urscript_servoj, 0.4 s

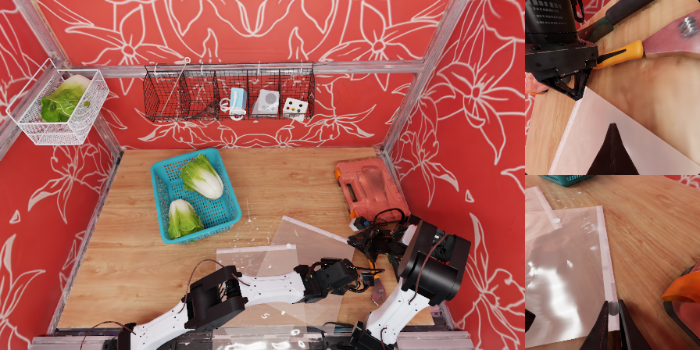R joints -32 109 52 -33 -52 -89, 313 -344 17, 43 67 -61, 84 -54 -1, 15. L joints -75 144 110 -11 -19 32, 219 -291 17, 50 -55 -67, -82 -5 -57, 0. Camera -92 -48 913, 61 0 -79, -1 -100 -1
servoj([-0.5523, 1.9056, 0.8993, -0.5716, -0.9044, -1.5518]) # right
rq_move(214) # right
servoj([-1.3060, 2.5168, 1.9169, -0.1871, -0.3329, 0.5535]) # left
rq_move(255) # left

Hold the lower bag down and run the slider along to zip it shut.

servoj([-0.5108, 1.8861, 0.8850, -0.5232, -0.8872, -1.4860]) # right
rq_move(255) # right
servoj([-1.3078, 2.5241, 1.9182, -0.2094, -0.3299, 0.5485]) # left
